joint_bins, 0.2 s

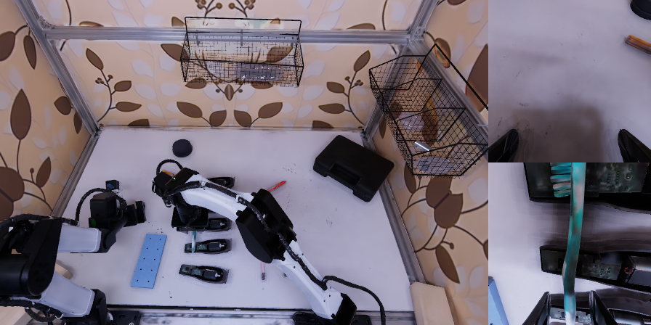R joints 56 140 122 -73 0 55, 262 89 36, -1 0 -100, 3 -100 0, 34. L joints 1 87 20 27 -4 -9, 341 319 28, 76 7 -64, 16 -98 7, 93. Camera -146 -72 862, 64 1 -77, 1 -100 0

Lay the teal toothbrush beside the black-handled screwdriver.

128 127 127 128 128 128 93 128 128 128 128 128 128 255
